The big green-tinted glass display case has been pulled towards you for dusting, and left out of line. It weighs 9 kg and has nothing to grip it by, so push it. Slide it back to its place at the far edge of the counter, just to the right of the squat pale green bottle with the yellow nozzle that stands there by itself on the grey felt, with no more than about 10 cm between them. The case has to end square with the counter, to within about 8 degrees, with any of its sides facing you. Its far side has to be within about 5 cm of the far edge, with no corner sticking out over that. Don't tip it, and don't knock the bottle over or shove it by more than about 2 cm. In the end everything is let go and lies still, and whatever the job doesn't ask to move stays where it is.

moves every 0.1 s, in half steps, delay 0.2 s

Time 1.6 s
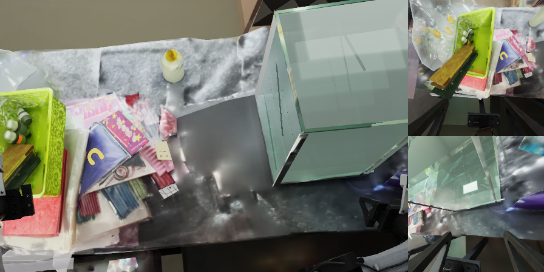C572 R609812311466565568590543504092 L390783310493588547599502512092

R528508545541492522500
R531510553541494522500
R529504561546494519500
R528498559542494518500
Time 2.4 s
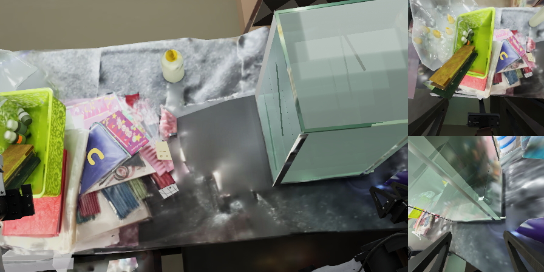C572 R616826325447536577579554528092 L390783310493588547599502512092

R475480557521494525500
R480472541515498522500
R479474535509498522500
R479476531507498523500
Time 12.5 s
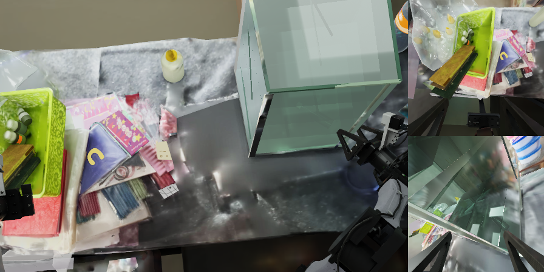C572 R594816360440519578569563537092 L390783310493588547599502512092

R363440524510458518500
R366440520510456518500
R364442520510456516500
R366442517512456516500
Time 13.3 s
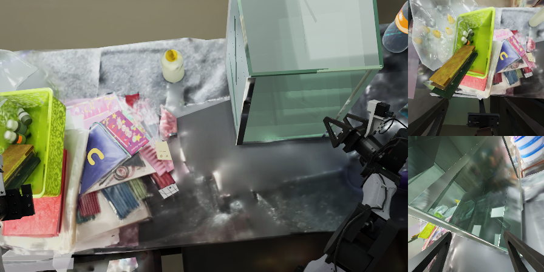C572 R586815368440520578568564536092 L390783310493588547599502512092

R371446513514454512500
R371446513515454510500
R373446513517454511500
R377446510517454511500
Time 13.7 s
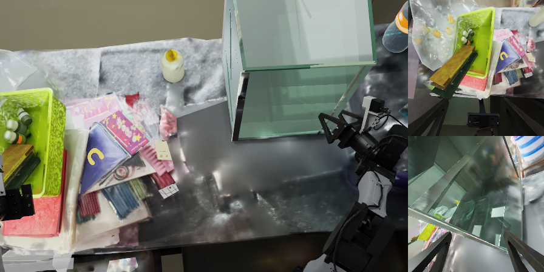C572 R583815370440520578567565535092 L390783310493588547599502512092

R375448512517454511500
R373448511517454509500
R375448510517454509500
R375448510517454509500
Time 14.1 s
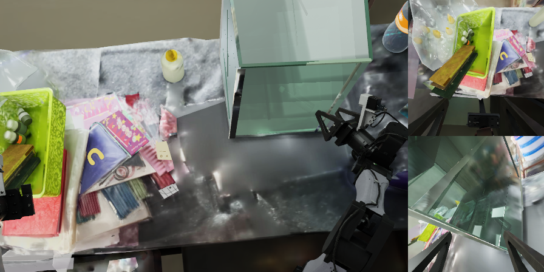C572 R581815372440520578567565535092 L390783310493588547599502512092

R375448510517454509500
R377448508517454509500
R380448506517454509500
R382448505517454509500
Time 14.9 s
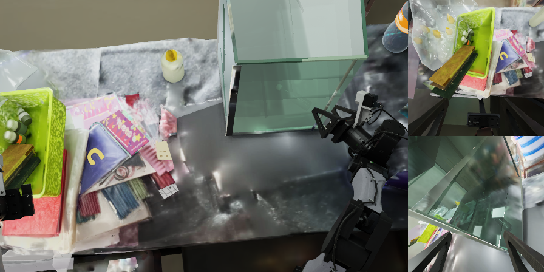C572 R580815373440520578567565535092 L390783310493588547599502512092

R490498499
R490498499
R490498499
R490498499
R492498499
R490498499
R492498499
R492498499
R492498499
R492498499
R492498499
R492498499
R492498499
R492498499
R492498499
R492500499
R492498499
R494498499
R494498499
R494500499
R492500499
R492498499
R494498499
R494498499
R494498499
R492498499
R482498501502488500500
R467498505502480500500
R452496509504472501500
R438496511504464501500
R425496513506458501500
R415494514508454501500
R405494514508450503500
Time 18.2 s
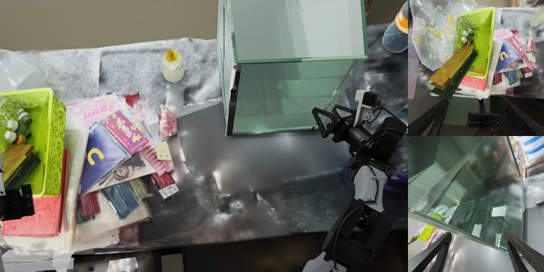C572 R580815374437521575567564537092 L390783310493588547599502512092

R393494512508446503500
R372492515509436505500
R366490517509432505500
R356486515511436508500
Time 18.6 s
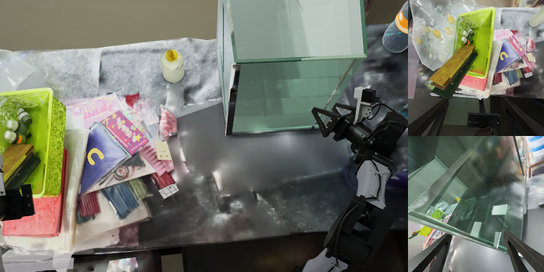C572 R579815375433523571566563541092 L390783310493588547599502512092

R358480515513436510500
R352480504514440512500
R356476505512442512500
R340470505516436515500
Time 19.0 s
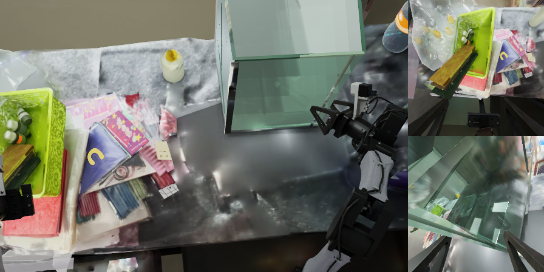C572 R579817376431526568566562543092 L390783310493588547599502512092

R355464507518440515500
R339458506522436517500
R353450509524440516500
R363454498523446520500
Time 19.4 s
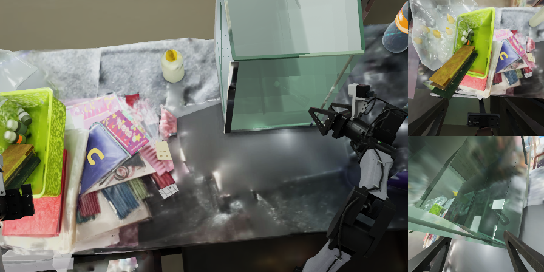C572 R578820377431530565566563541092 L390783310493588547599502512092

R370454491521444521500
R376454488521446523500
R374452487521446523500
R371452487522448526500
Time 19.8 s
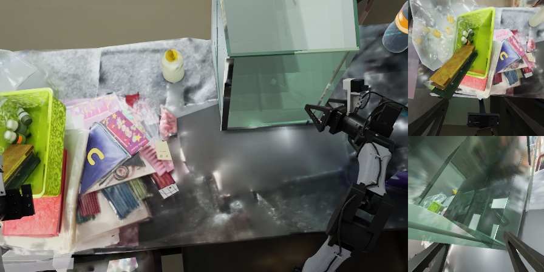C572 R576820379430532563567561543092 L390783310493588547599502512092

R366452488521448525500
R364452490521448525500
R364452490521448525500
R366452488521448525500
R368452489521448525500
R371452487521448525500
R500500500500500500500
hold
R492498499
R490498499
R490498499
R490498499
R490498499
R490498499
R490498499
R490498499
R490498499
R490498499
R500498488
R510496475502500502500
R529492454500504502500
R546486432499508504500
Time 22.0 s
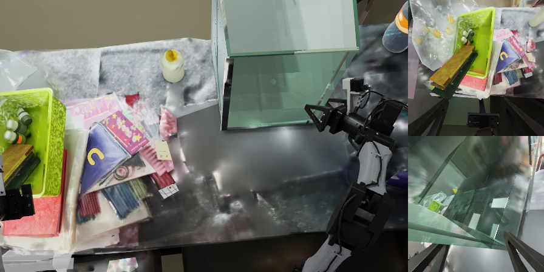C572 R576820379430533563567560544092 L390783310493588547599502512092

R550482433499510504500
R559470432500514502500
R560462438502516500500
R555462439500516500500
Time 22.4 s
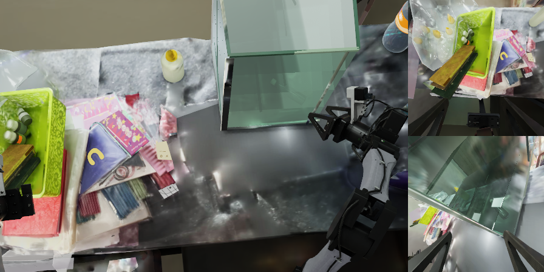C572 R580819371431532564567561542092 L390783310493588547599502512092

R551464445500514500500
R541476456500510502500
R536466459498514502500
R538446459500518502500
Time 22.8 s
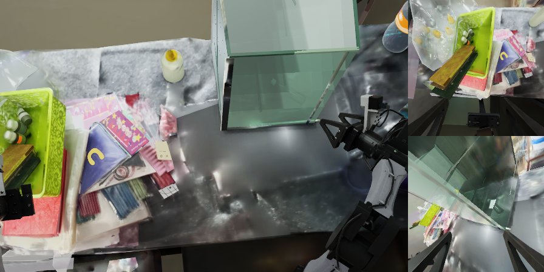C572 R585814365434532568570560539092 L390783310493588547599502512092

R533448467500516502500
R530464474498514502500
R525490481495510505500
R524500485493510505500
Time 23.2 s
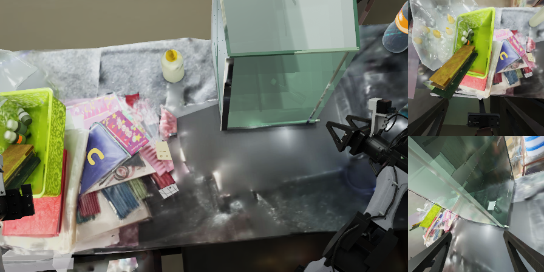C572 R587807362437531571572558538092 L390783310493588547599502512092

R526500488495510505500
R526500488495510505500
R526500488495510503500
R526500488495510503500
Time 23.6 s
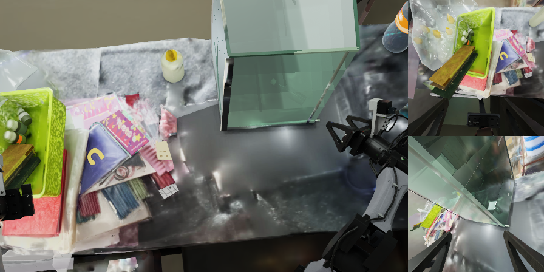C572 R587807361437531571572559538092 L390783310493588547599502512092

R526500488495510503500
R526500488495510503500
R526500488495510503500
R526500488495510503500
R522500489498508502500
R511500492
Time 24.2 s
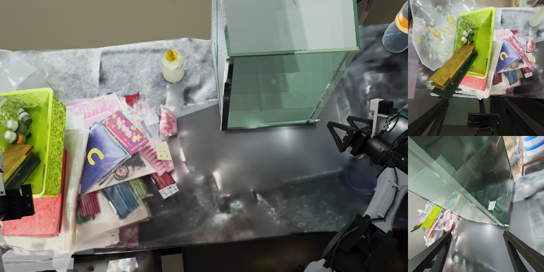C572 R588807361438531572572560535092 L390783310493588547599502512092

R503498494
R501496496
R501496496
R501496496
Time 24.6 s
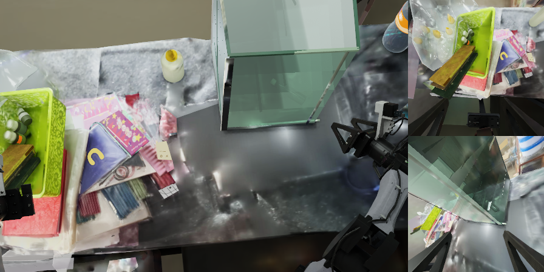C572 R590807360439531573572561534092 L390783310493588547599502512092

R501496496
R501496496
hold
hold
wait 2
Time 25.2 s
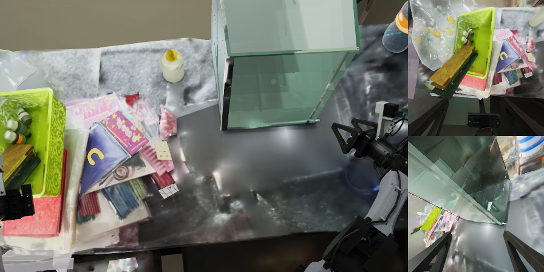C572 R590806360440531573572560534092 L390783310493588547599502512092

hold
hold
hold
hold
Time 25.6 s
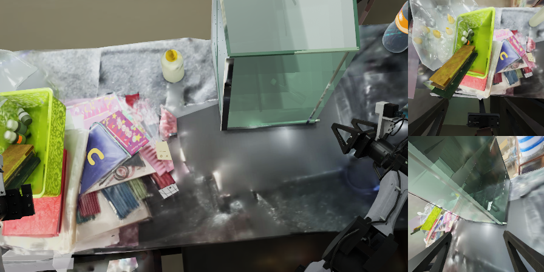C572 R590807360440531573572561534092 L390783310493588547599502512092

hold
hold
hold
hold
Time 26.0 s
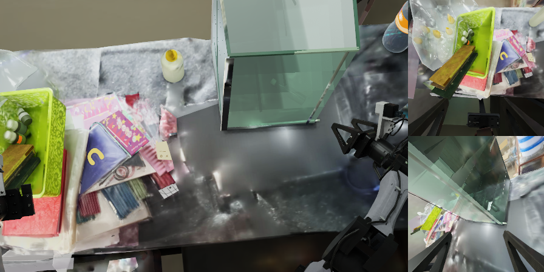C572 R590807360440531573572561534092 L390783310493588547599502512092

hold
hold
hold
hold
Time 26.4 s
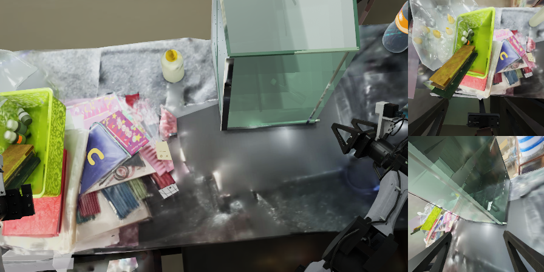C572 R590807360440531573572561534092 L390783310493588547599502512092

done
